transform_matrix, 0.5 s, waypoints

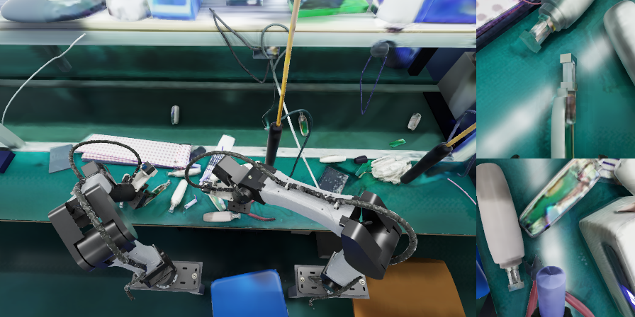R 216 42 102, 22 21 -95, 97 -16 19, 13. L 262 350 40, 42 -36 -83, -66 -75 -1, 48. Camera -80 12 836, 52 3 -85, 3 -100 -2
right matrix: 0.110 0.970 0.218 0.216 0.964 -0.157 0.213 0.042 0.241 0.187 -0.952 0.102; gripper: 0.013
left matrix: 0.621 -0.659 0.425 0.262 -0.550 -0.752 -0.363 0.350 0.559 -0.009 -0.829 0.040; gripper: 0.048

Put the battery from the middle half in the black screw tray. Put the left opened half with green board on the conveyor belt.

right matrix: 0.114 0.969 0.218 0.215 0.961 -0.163 0.222 0.042 0.250 0.184 -0.950 0.101; gripper: 0.008
left matrix: 0.594 -0.662 0.456 0.265 -0.552 -0.749 -0.368 0.351 0.585 -0.033 -0.810 0.024; gripper: 0.050
